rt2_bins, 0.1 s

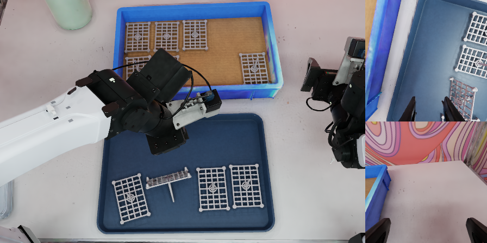R 418 -313 103, 95 -11 -30, -12 -99 -3, 96. L 252 34 113, 18 -32 -93, -95 -31 -8, 38. Camera -2 1 725, 41 3 -91, 1 -100 -3

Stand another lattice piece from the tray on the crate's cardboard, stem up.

0 128 128 128 128 128 128 0 118 129 126 132 128 126 153
